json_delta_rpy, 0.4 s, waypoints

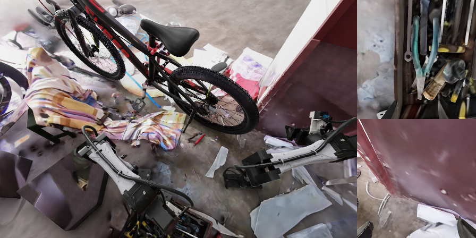R 185 -478 309, 83 -4 -56, -4 -100 1, 92. L -155 94 189, -9 -21 -97, -94 34 2, 44. Camera -156 38 916, 51 3 -86, 6 -100 0

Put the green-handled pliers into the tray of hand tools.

{"right": {"position": {"x": 0.0, "y": 0.0, "z": 0.1}}, "left": {"position": {"x": 22.3, "y": -19.7, "z": 51.4}, "rotation": {"roll": -7.2, "pitch": 1.9, "yaw": 3.7}, "grip": 0.54}}
